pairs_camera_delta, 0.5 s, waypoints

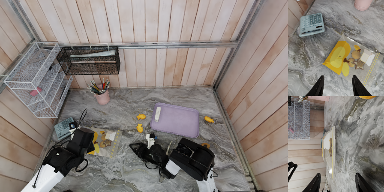R -59 291 863, -81 -18 55, 33 64 70, 57. L -293 223 748, -24 0 97, 93 -30 23, 48. Camera 894, -2 -64 -77

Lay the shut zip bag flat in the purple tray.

R: position x=-84 y=-1 z=+22 rotation rx=+0.0 ry=+0.9 rz=+2.0 grip=+1 | L: position x=+0 y=+0 z=+0 rotation rx=+0.1 ry=+0.0 rz=-0.2 grip=+1
